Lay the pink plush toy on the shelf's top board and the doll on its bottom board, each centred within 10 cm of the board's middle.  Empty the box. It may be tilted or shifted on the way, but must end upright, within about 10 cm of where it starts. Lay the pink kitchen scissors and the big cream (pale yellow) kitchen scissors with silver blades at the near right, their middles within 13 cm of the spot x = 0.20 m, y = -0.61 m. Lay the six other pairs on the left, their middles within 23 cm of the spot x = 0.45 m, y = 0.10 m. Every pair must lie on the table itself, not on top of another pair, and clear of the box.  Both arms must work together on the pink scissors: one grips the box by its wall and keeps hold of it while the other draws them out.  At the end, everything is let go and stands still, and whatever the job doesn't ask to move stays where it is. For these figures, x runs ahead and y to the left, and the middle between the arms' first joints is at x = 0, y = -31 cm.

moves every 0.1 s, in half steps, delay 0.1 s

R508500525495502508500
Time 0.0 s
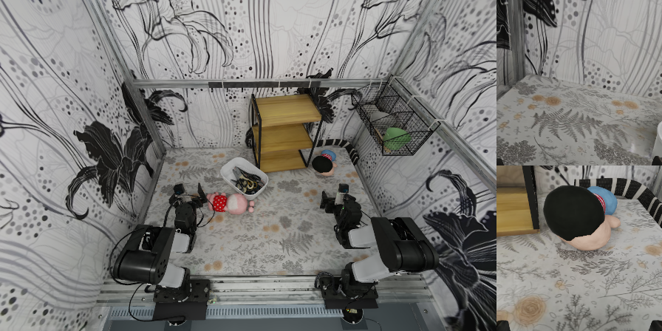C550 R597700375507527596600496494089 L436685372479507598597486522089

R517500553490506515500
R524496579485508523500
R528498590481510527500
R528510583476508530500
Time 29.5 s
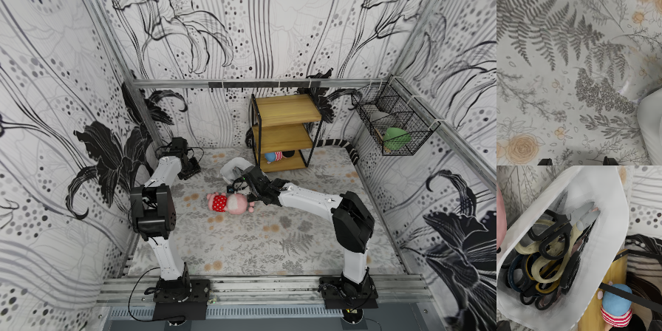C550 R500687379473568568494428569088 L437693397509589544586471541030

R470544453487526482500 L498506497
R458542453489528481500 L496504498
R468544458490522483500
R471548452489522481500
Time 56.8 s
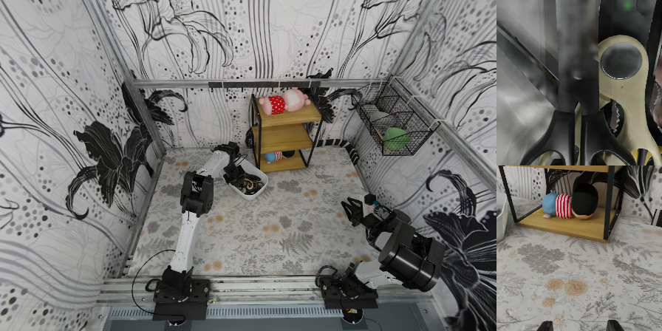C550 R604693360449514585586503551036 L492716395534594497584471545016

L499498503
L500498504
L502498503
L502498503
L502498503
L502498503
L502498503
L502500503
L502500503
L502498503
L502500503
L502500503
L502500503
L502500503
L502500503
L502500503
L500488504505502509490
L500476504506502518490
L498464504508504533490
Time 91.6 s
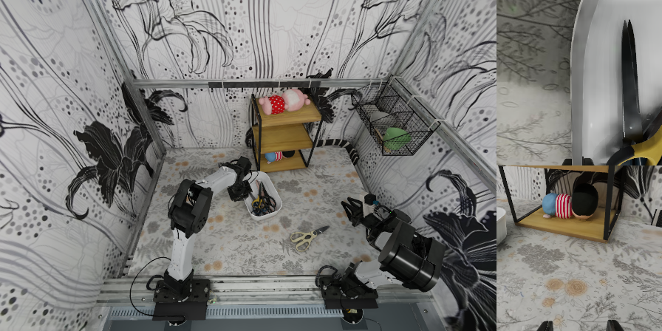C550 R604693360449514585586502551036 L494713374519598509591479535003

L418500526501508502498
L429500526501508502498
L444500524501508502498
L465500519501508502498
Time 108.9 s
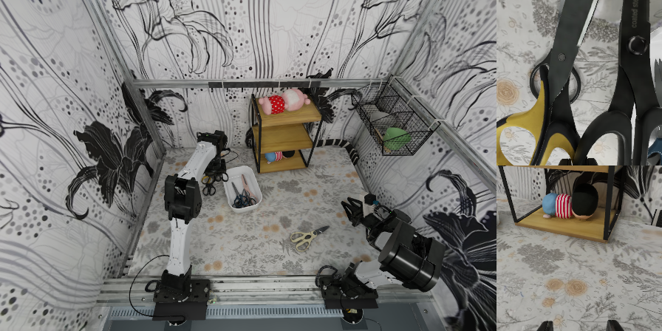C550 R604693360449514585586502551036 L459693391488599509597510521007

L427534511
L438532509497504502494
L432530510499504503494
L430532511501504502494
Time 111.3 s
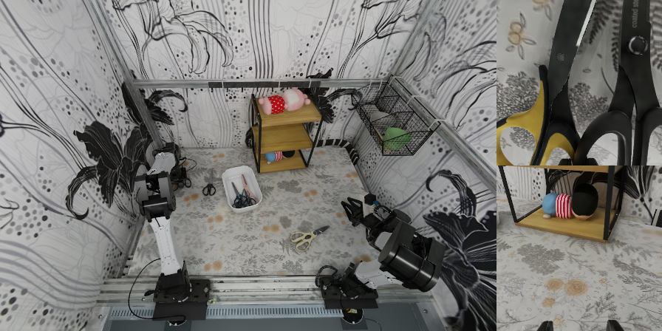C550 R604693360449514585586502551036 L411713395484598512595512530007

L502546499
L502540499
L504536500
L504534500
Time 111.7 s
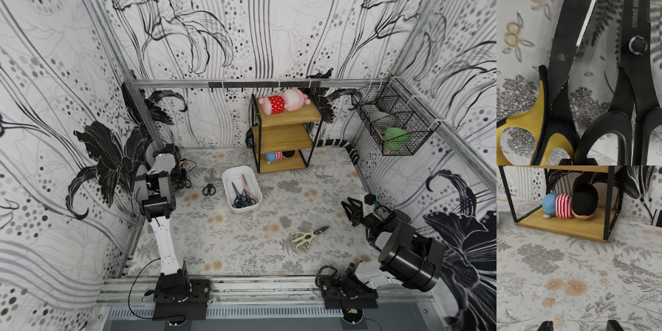C550 R604693360449514585586502551036 L411715395484598512595512530007

L504534500
L505534497
L505532497
L505522497
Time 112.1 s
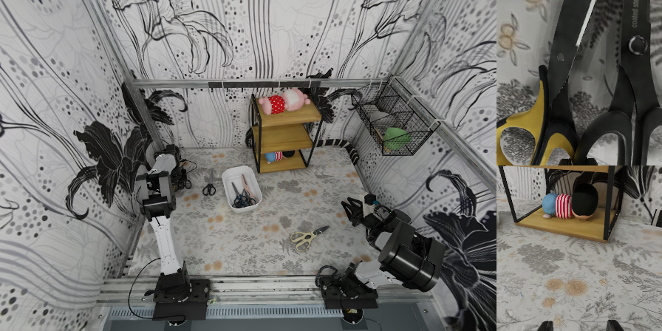C550 R604693360449514585586502551036 L411718395484598512595512529007

L503508501
hold
hold
hold
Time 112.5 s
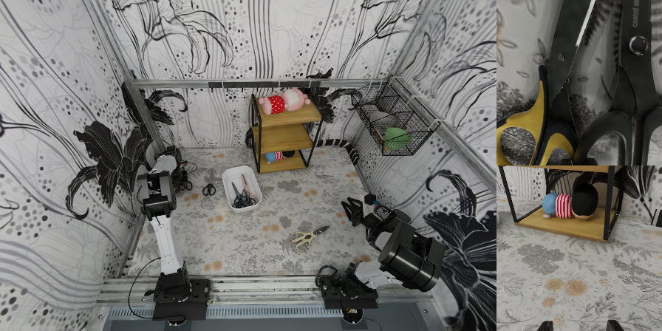C550 R604693360449514585586502551036 L411720395485598511595511528007

L502500499500498500514
L502500499500498500513
L501500497500498500511
L501500495
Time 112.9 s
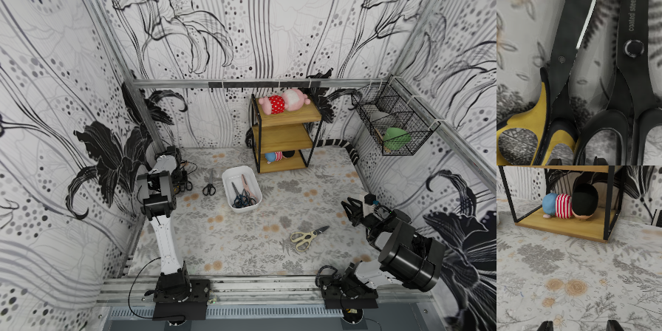C550 R604693360449514585586502551036 L411720396485598512595511528018

L501498495
L501496497
L501496497
L501496497
L507474500497498499500
L514452501493498500500
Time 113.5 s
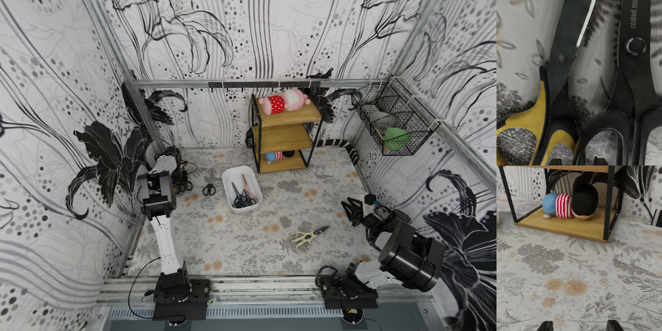C550 R604693360449514585586502551036 L411720395485598511595511528018

L524450509490498499511
L529460513488498500511
L533490501483498499506
L537512487478498499500
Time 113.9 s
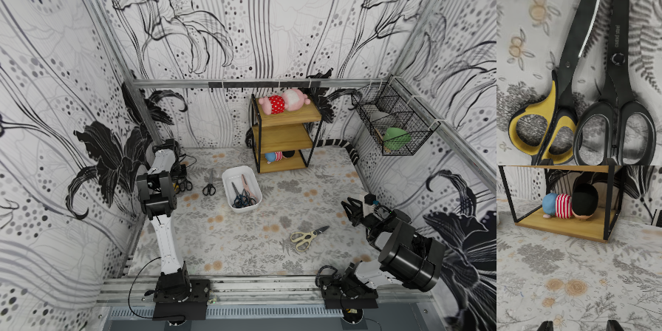C550 R604693360449514585586502551036 L412711399485598512595510530028

L530516484477498500500
L524506490482498501500
L520498498485498502500
L520498498487500501500
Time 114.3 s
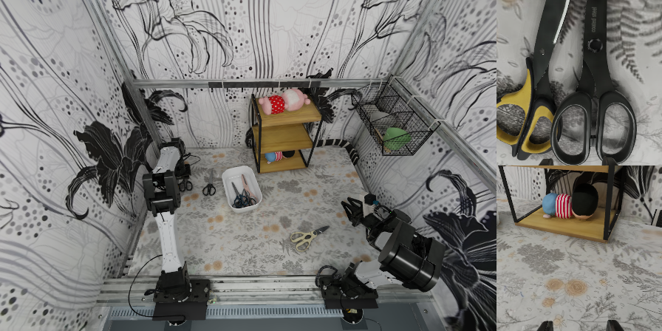C550 R604693360449514585586502551036 L417712398487599504595511531029

L516502495488500503500
L513508490488500503500
L508510490490500503500
L506508494493502504500
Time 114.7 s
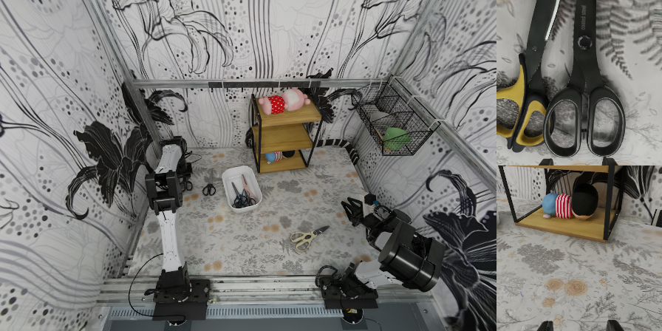C550 R604693360449514585586502551036 L419711398488599500594512531029

L504506500495502503500
L504508500495502503500
L503506501
L503506498
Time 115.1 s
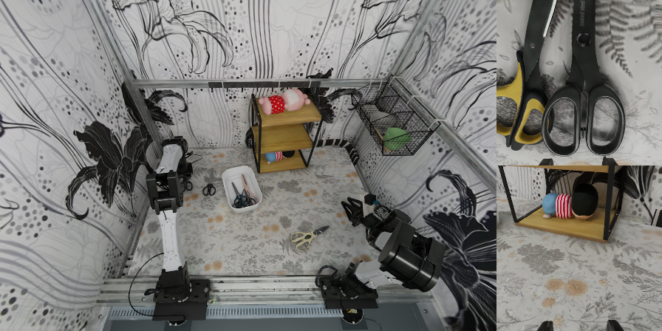C550 R604693360449514585586502551036 L419711398487599499594513531029

hold
hold
hold
hold
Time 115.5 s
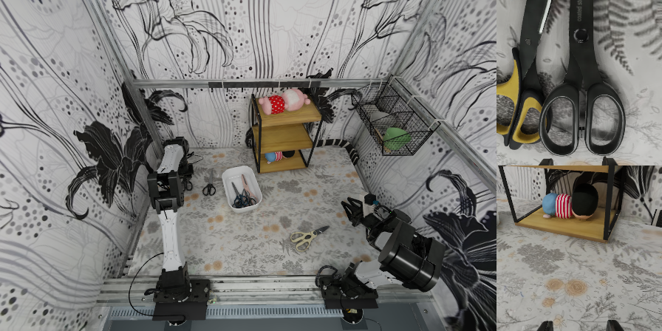C550 R604693360449514585586502551036 L419712398486599497594514530029

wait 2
L500518496500502500500
L499534491
L501536490
L498528497
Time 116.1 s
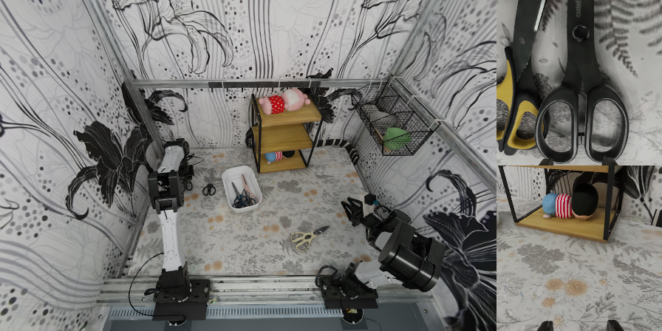C550 R604693360449514585586502551036 L419716396487599495594514530029

L496514509508504502500
L494514510508504502500
L494512506505504501500
L494510506505502501500
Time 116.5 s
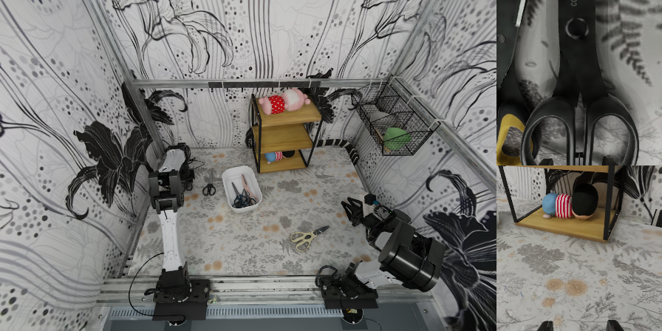C550 R604693360449514585586502551036 L419720396486599495594515530029

L495512503
L494516501
L495516499
L494512501
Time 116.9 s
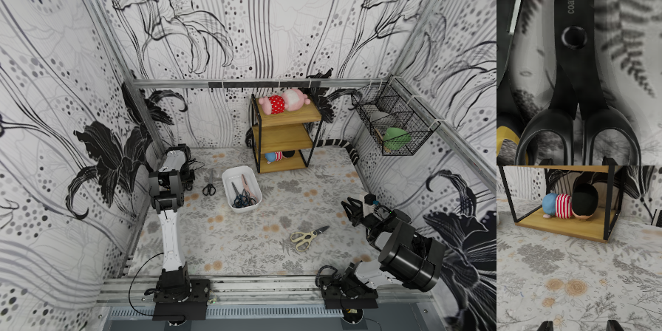C550 R604693360449514585586502551036 L419722396486599496594515530029

L495508499
L495506499
L495506496
L495506496
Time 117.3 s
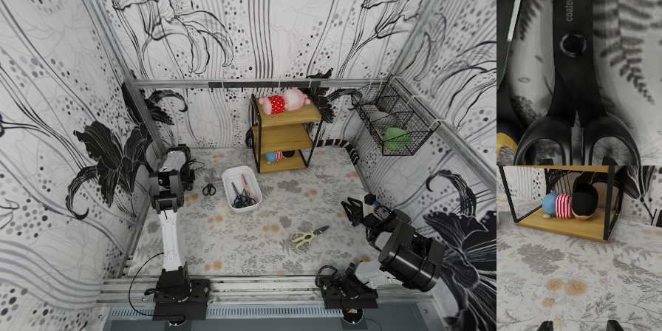C550 R604693360449514585586502551036 L419723397486599497594514530029

L495506496
L496502498
hold
hold
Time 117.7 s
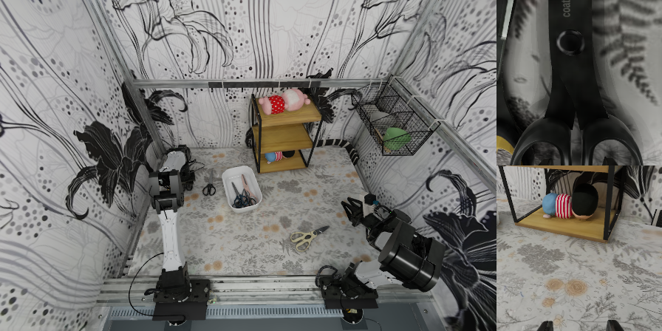C550 R604693360449514585586502551036 L419724396486599497594515529029

L501498497500502500472
L501498497500502500472
L499498498500502500485
L501498497500500500485
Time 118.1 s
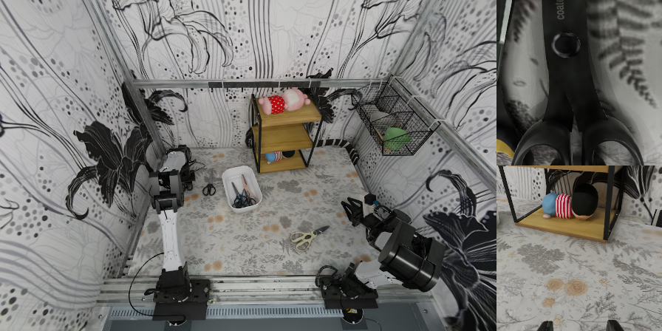C550 R604693360449514585586502551036 L419724397486599497595515529016

L501498497500500500485
L501498497
L501498497
L501498497
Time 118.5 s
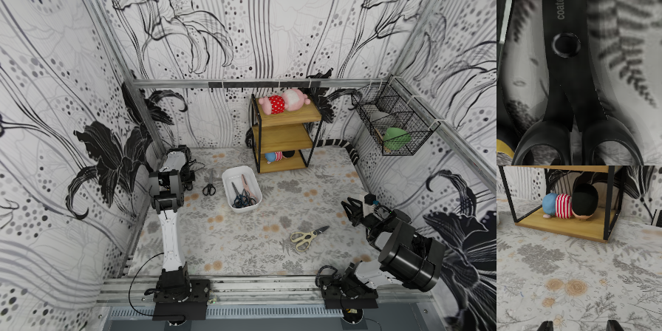C550 R604693360449514585586502551036 L419724397485599498595515529016

L501498497
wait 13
L505480497501508495490
L511462496503516489490
L528462497506526483490
L538466505511528479490
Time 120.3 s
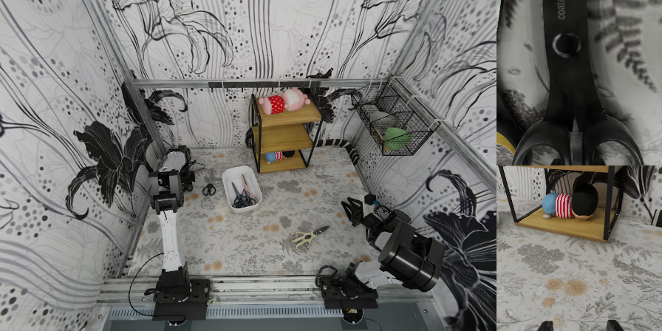C550 R604693360449514585586502551036 L420723394487599495596513525016

L540470513517528481490
L532474523519522484490
L522484533521516488490
L515490537521512492490
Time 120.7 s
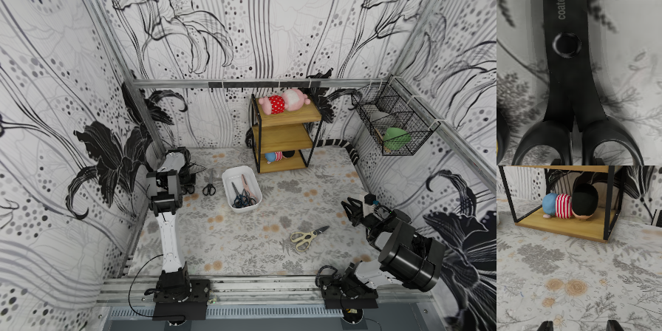C550 R604693360449514585586502551036 L423722390495600494599506514016

L515494537521510492490
L515496533519510493490
L517500532517510493490
L517502532517508493490
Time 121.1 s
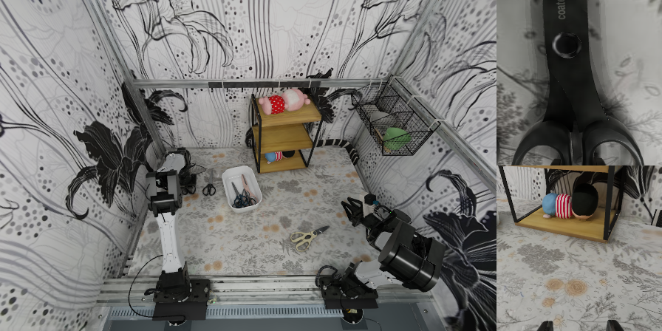C550 R604693360449514585586502551036 L424723391496600498599504511016

L517500529514508492490
L516498528512506493490
L514496524510506494490
L514494524510504494490
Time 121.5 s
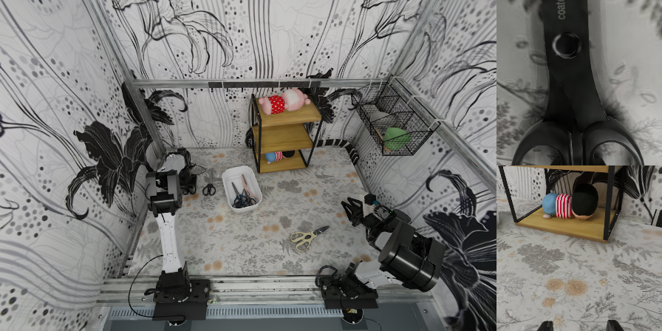C550 R604693360449514585586502551036 L424724392497600500599503510016

L514494524510504494490
L514494524510504494490
L512496523511504496490
L507496519508502498490
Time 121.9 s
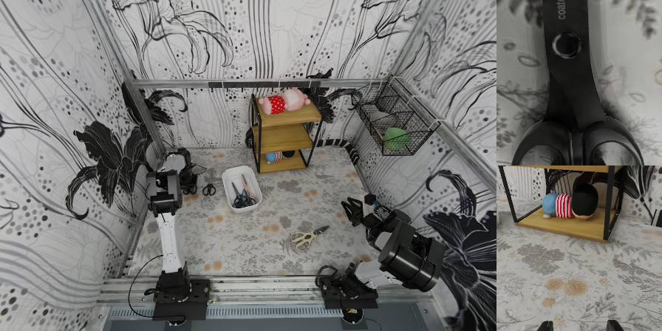C550 R604693360449514585586502551036 L426724392499600500600501509016

L502496515507502500490
L500496512
L499496510
L498496504
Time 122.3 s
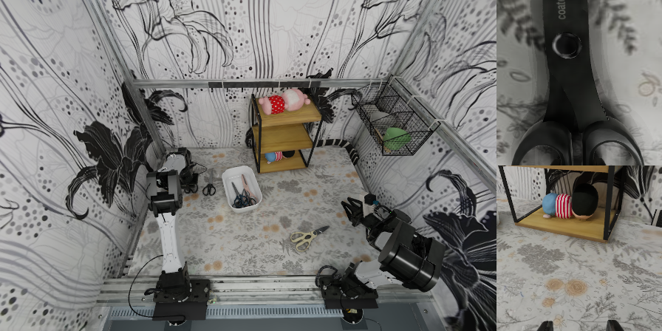C550 R604693360449514585586502551036 L427724394500600503600500508016

L497496499
L498496497
L498496497
L498496497
L498496497
L499496498
L499496498
L499496498
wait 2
L498498501500498500514
L500498500500498500512
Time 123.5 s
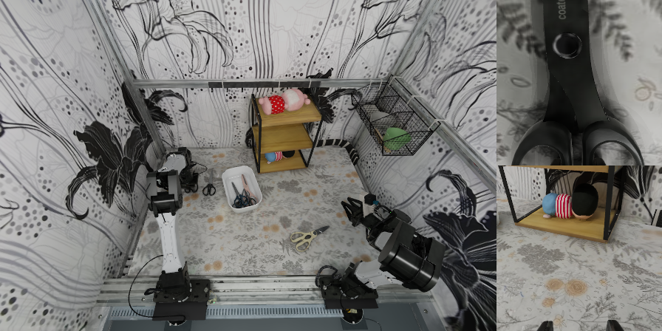C550 R604693360449514585586502551036 L427724395500600504600500507016

L500498500500498500511
hold
hold
L500504500
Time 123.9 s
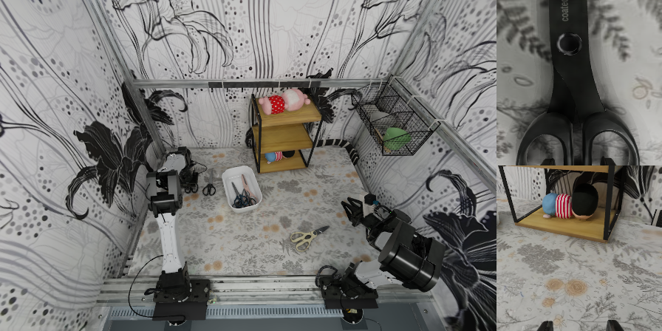C550 R604693360449514585586502551036 L427723395500600505600500507026

L499480498
L501456497
L526428496497496499500
L550406494500492500500
L574418488496488500500
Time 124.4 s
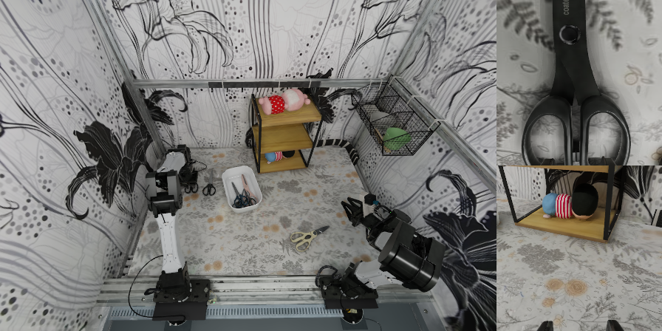C550 R604693360449514585586502551036 L427720394500600503600500508026

L590442479493486500500
L585468475488484500500
L579480472484482500500
L575476477486480499500
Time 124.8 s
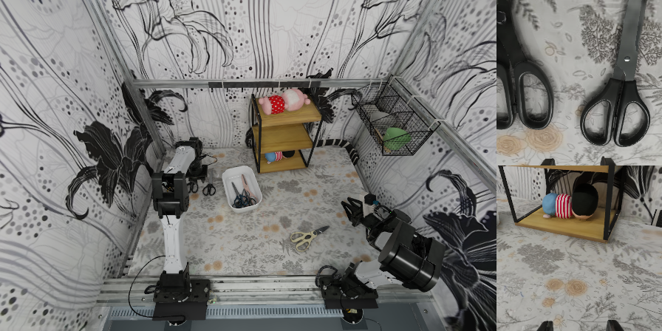C550 R604693360449514585586502551036 L443707393500600503599500512027

L573474482486480499500
L576488476486480499500
L578502467483480499500
L578518463481482500500
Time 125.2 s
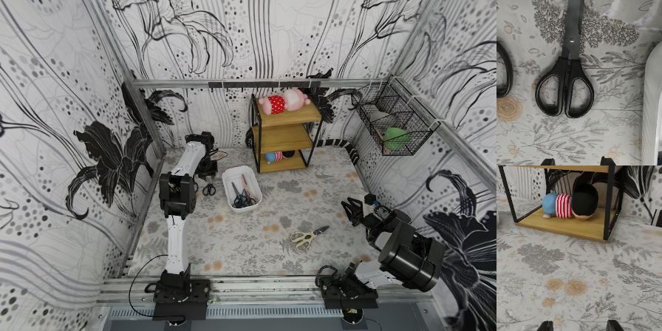C550 R604693360449514585586502551036 L455699392500600503598499518027

L580520462484482500500
L581522464488480500500
L578526463492480498500
L578524459490480499500
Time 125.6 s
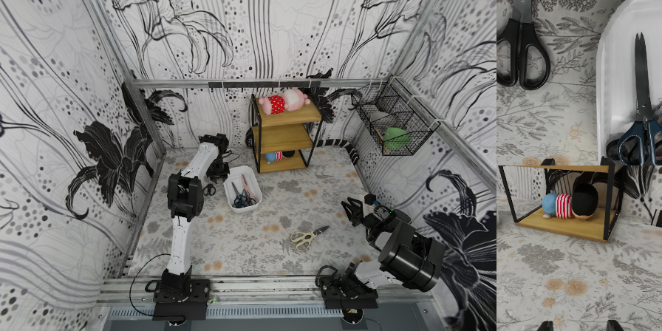C550 R604693360449514585586502551036 L469699387500600498597500524027

L574516461492480498500
L570504470495480499500
L552502474496482500500
L538510478494484501500
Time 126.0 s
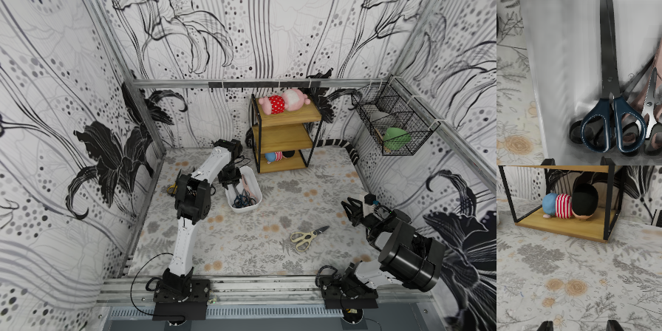C550 R604693360449514585586502551036 L482701381501600494595501530027

L528516481494486501500
L525520483492488502500
L520524483492490502500
L519526484492492502500
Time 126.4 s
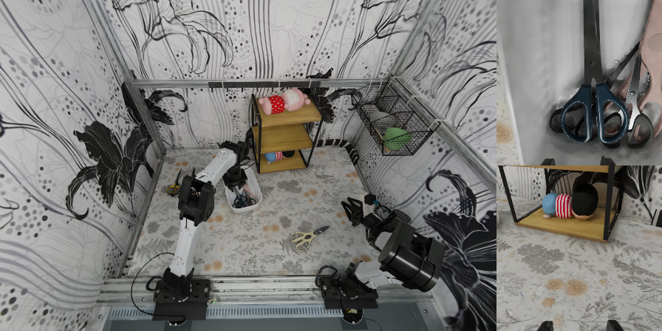C550 R604693360449514585586502551036 L487701379501600494594501535027

L515530486490494503500
L513532487490494503500
L513534487490494503500
L512538486489494504500
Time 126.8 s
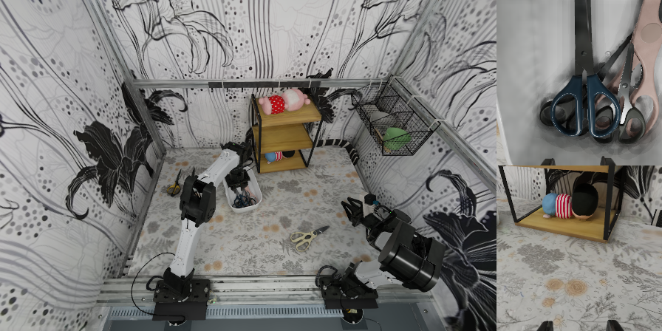C550 R604693360449514585586502551036 L490701377501600494593501538027

L509538488489496504500
L506538490489498504500
L500538493490498503500
L499538494490498503500
